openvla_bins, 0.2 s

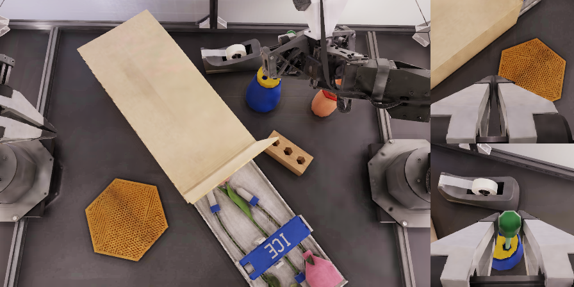R 137 -182 602, -24 -49 84, 95 -28 11, 15. L -232 -16 455, 57 25 78, -1 95 -30, 0. Camera 773, 1 -30 -95

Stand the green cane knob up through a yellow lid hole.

128 128 128 128 128 128 0 128 128 128 128 128 128 0
